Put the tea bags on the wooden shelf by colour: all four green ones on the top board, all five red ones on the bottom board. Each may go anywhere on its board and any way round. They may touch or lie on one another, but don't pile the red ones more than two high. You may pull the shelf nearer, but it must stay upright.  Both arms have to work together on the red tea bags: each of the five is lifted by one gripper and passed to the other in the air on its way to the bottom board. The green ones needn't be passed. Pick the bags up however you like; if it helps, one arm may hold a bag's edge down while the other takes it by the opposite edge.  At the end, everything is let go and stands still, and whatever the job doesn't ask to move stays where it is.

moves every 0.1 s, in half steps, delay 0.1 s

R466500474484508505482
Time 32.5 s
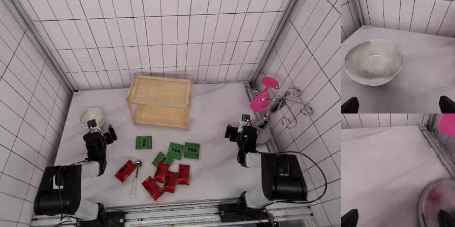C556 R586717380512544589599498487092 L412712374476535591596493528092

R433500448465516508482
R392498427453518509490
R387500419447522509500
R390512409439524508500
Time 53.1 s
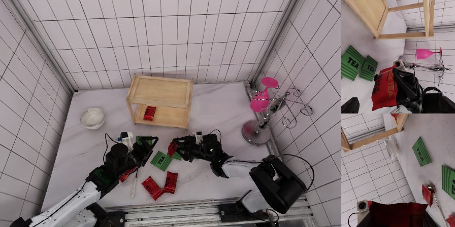C556 R502706350413525543506591460049 L485686336570532564524405521091

R493414518524506538490 L508502466478498473500
R494420508522502527490 L499504490487496485500
R496436502519500519490 L496502494495496492500
R498448500515500515490 L496502496496498494500
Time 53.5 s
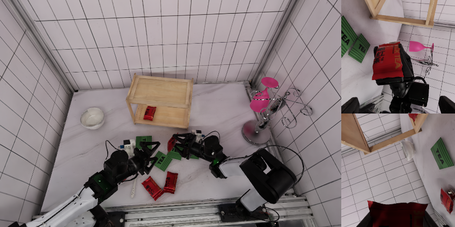C556 R502701352413513547495593464049 L487686332573531561515406530091

R498456500515500513490 L496502496
R498460498513500511490 L496498496
R498470498512498507490 L498494496
R500482498506498504490 L500492500
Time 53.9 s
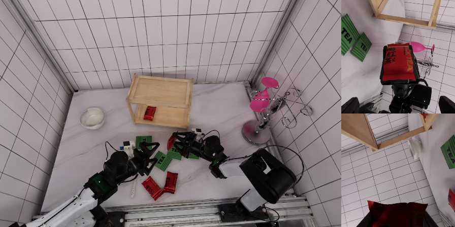C556 R501697352412507547490594468049 L487687331573531561514406532091

R500488498 L500496502
R500492498
R500496498
hold
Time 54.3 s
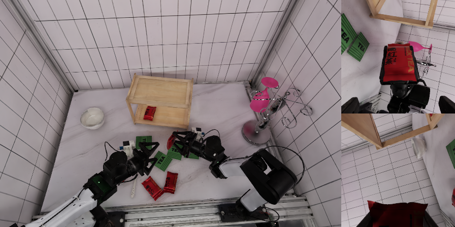C556 R501695352412505548489595470049 L487686332573530561513406531091

hold
hold
L525492520504506496500
L550480539507512490500
L561484550507510490500
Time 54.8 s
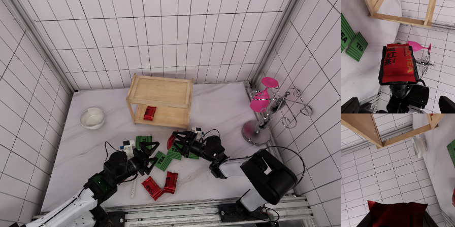C556 R501695352412505547489595470049 L489688333574530560513406531091

L563480554507508490500
L559470544511504491500
L559466542511504491500
L538478527508502493500
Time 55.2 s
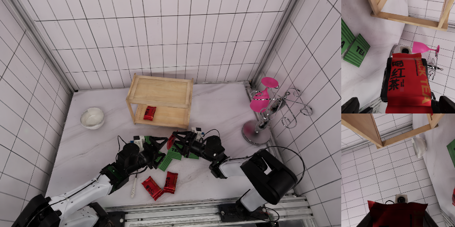C556 R501695352412505547489595470049 L497692341575532557514407533091

L519490511504502496500
L508488505504500496460
L506488502502500496460
L504490502502500498463
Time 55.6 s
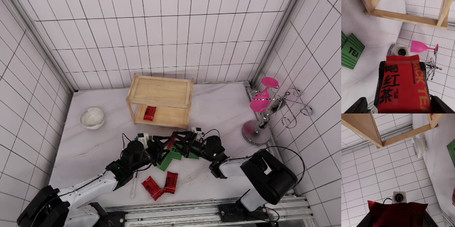C556 R501695352412506547490595469049 L500692342576530557513406531052

L504496500500500500483
L504496500500500500486
L504496500500500500487
L504496500500500500487
L504496500
L504496500
L504496500
L504496500
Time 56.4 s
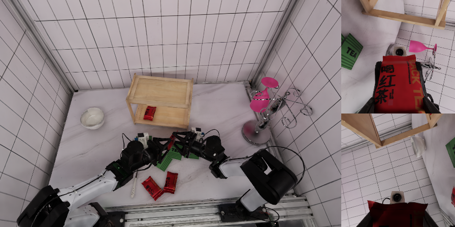C556 R501695352412506547490595469049 L500692342576530558513406532049

L502496500
L502496500
L502496500
L502496500
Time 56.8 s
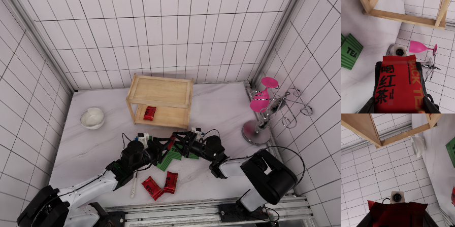C556 R501695352412506547490594469049 L500692343576530558513406532049

hold
hold
R502492500504500500525
R502484498506500502525 L502496502
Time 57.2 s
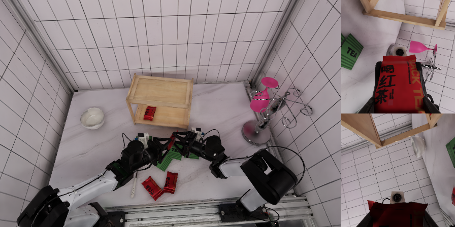C556 R501695352412506547490594469056 L500692343576530558513406532049

R525496484502500498518 L500498502
R548508469499498492500 L496502502
R555528453494496470500 L493512522523506521490
R547544449491494449500 L487518541545514545490
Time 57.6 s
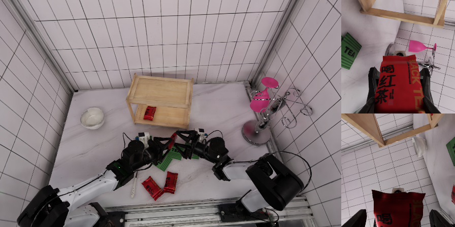C556 R507694349413507548491595470073 L500691343576530557515406530049

R522558445490490431500 L482534561564520568490
R507582446485488419500 L473546574575524583490
R495600450480488409500 L469560576578524591490
R497606452478490404500 L467570576578526595490
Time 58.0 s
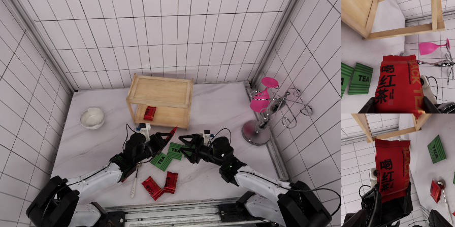C556 R508695341416531544520594471073 L498697354570537561548412498049

R505600450482492405500 L463574572574524595490
R511590453486494405500 L463570574572522593490
R515586453486494405500 L461566576572522589490
R519580455488494407500 L459566578571522587490
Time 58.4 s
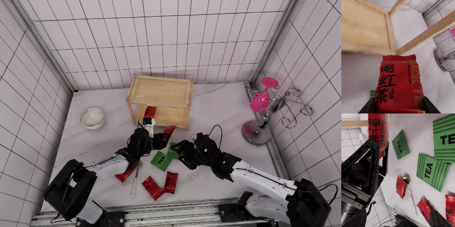C556 R503703334432565536557576469073 L494711364560547565578447467049

R523574455490494407500 L461554576569520581490
R525568455492492407500 L465540572567518576490
R525564453492492407500 L477510551551514551490
R527558456494492409500 L484490533536508530490
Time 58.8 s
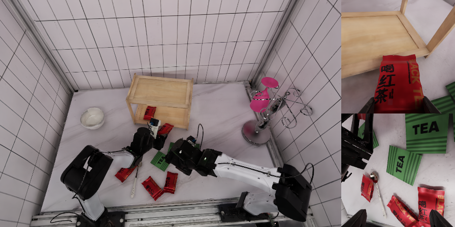C556 R500711327461587529584547472073 L489723373550549571585489448049

R525556455494492411500 L487482521523502516490
R523554457495494416500 L489486515514500507490
R530566466496496432500 L489492511508498505490
R540578474495500446500 L489496509506496502490
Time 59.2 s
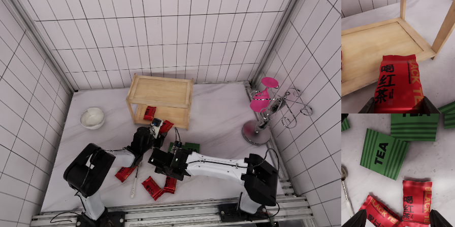C556 R495719321490596525596516479073 L489720374550545574584498445049

R549558485498502462500 L492498505
R539532492500504474500 L494500504
R532514494501502480500 L496504500
R530512494501502482500 L496506498
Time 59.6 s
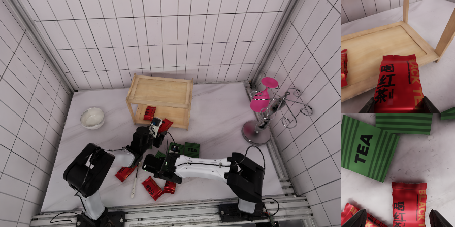C556 R498724320499597525597506478073 L488719376548543576584500446049

R530512494499502482500 L498508496
R528512494499502482500 L498508496
R526512494499502484500 L498508496
R518508495499502490500 L498508496
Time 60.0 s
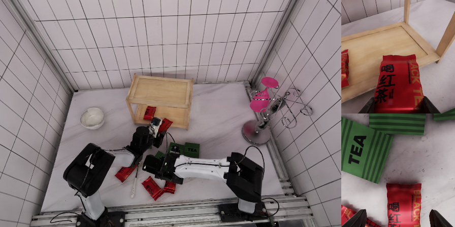C556 R500726319505597524598501478073 L488719376548543576585500447049

R508502499 L498508496
L498506496
L498506496
L500504498
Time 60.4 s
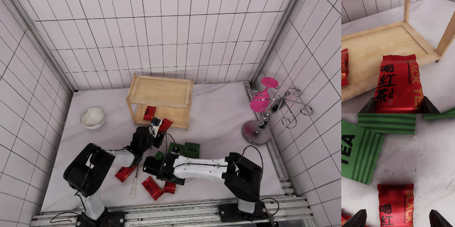C556 R502726319507597524597498477073 L488720375548544576585500447049

hold
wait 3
R492518497502498502500 L513510521
R484536495502496504500 L525522542
R486550493502494504500 L542528565
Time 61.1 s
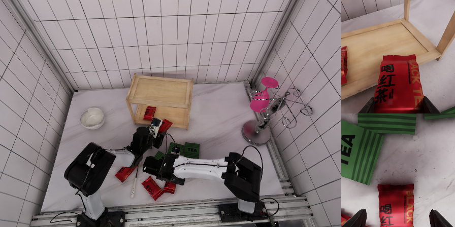C556 R501727319506597525598499478073 L489723377548546575585500447049

R495556492 L549518577
R498550496 L549508577504500496490
R496540498500498502500 L548504571
R494532500 L538502557
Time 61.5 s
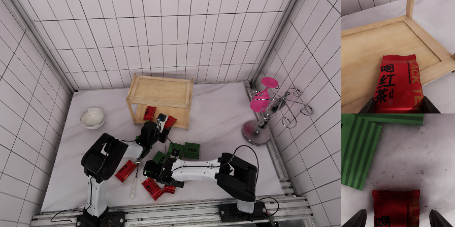C556 R501735318506597525598499479073 L496728389548545576585499447049

R496528498 L529506542
R500524496 L524506534
R504522496 L524506534
R504522496500498498463 L526506536
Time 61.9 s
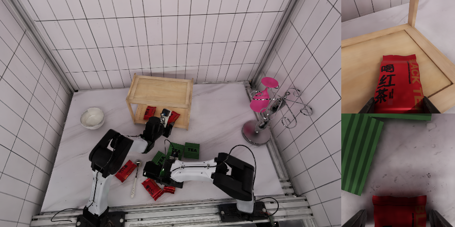C556 R500736318506597525598499479073 L499729396548544576585499447049

R508524495498498498463 L526506536
R506524492498498498480 L519506523498500502519
R508524493496498498488 L509506511498500502519
R508524493496498498488 L504504502498500502514
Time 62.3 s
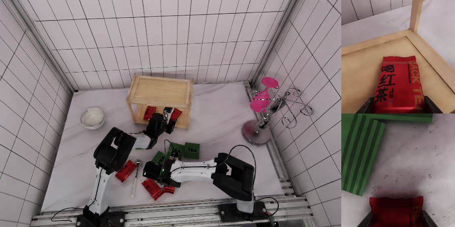C556 R500736319506596526598500479049 L502730400548543576585499447066

R508524493496498498488 L504502502
R510524493 L506502500
R508524493 L506502500
R510524493 L504502500
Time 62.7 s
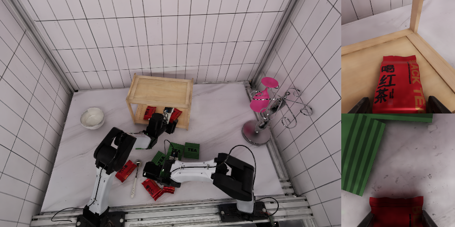C556 R500736319506596526598500479049 L502730400548544576585499447067

R508524493 L504502500
R508488493496500500490 L499474492500500500500
R506452492496500502490 L493446484504500498500
R497416510500506526490 L475436456
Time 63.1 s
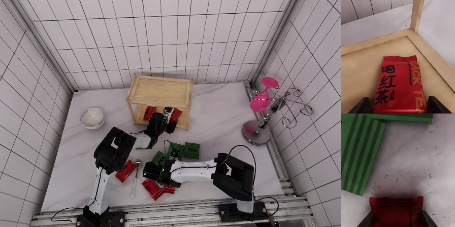C556 R500736318506596526598499479049 L502730400547545576585499447067

R484380529507512553490 L460424431
R477372547513516575490 L453422417504500494500
R478390559515520585490 L451424417503500490500
R480416559515520585490 L458428407488494471525
